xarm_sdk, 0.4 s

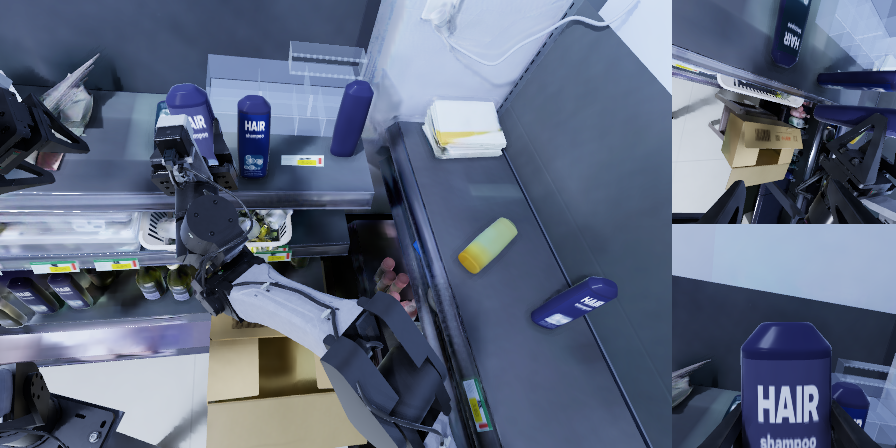R 385 212 282, 89 38 27, 34 -92 19, 56. L 270 340 279, 51 -36 -78, 50 -62 61, 62. Camera -1 2 698, 58 -4 -82, 21 -96 20
right.set_servo_cartesian([384.6, 211.6, 282.2, 35.0, -71.0, 166.6])
right.set_gripper_position(515)
left.set_servo_cartesian([269.6, 340.0, 278.7, 141.9, -8.1, 45.0])
left.set_gripper_position(577)

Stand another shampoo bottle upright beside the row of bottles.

right.set_servo_cartesian([427.4, 239.7, 266.2, 1.8, -71.4, 200.5])
right.set_gripper_position(139)
left.set_servo_cartesian([273.8, 345.1, 273.0, 142.4, -8.5, 45.0])
left.set_gripper_position(581)
